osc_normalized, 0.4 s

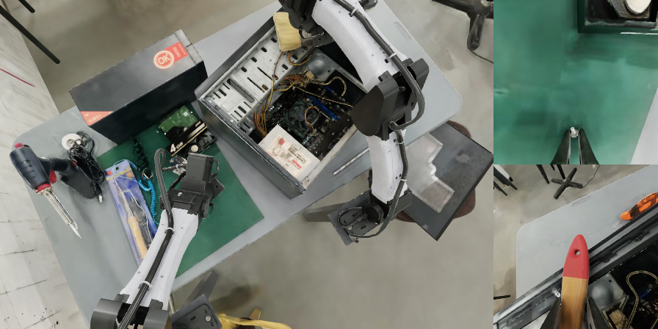R 460 -432 192, 5 -74 -67, -91 24 -33, 24. L 297 56 17, 22 -17 -96, 17 -96 21, 7. Camera 157 11 796, 17 -10 -98, -52 -86 0

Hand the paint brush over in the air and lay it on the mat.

[-0.023, 0.006, 0.084, 0.002, -0.035, 0.000, 1.00, 0.000, 0.000, 0.000, 0.000, 0.000, 0.000, 1.00]
